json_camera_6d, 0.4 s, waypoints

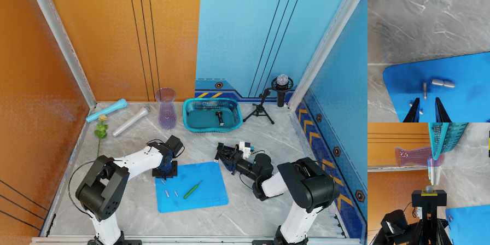R 158 136 916, -78 -41 47, 8 68 73, 16. L -74 231 938, 3 51 86, 100 -2 -2, 21. Camera 900, 1 -64 -77
{"right": {"position": [0.158, 0.136, 0.916], "rotation": [0.618, -0.606, 0.501, 0.082, 0.684, 0.725], "gripper": 0.016}, "left": {"position": [-0.074, 0.231, 0.938], "rotation": [-0.014, -0.860, 0.510, 1.000, -0.025, -0.015], "gripper": 0.021}}

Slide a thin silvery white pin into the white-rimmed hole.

{"right": {"position": [0.158, 0.136, 0.916], "rotation": [0.617, -0.610, 0.496, 0.086, 0.680, 0.728], "gripper": 0.000}, "left": {"position": [-0.081, 0.246, 0.949], "rotation": [-0.009, -0.835, 0.549, 1.000, 0.002, 0.020], "gripper": 0.022}}
